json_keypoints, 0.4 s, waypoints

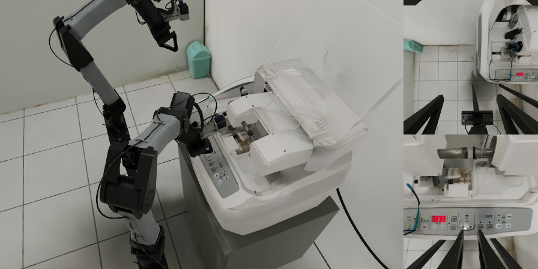R 270 -45 927, 59 1 -81, -1 -100 -1, 25. L 268 320 1103, 47 -1 -88, -1 -100 0, 92. Camera 39 -591 1704, 23 60 -77, 93 -35 0
{"right": {"points": [199.3, -45.7, 1024.4, 269.8, -22.8, 927.4, 269.3, -67.5, 926.8]}, "left": {"points": [211.5, 321.0, 1208.5, 267.6, 264.0, 1102.9, 268.5, 376.2, 1102.4]}}

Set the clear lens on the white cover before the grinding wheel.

{"right": {"points": [199.5, -30.6, 975.1, 272.2, -10.6, 879.2, 270.9, -55.2, 879.3]}}
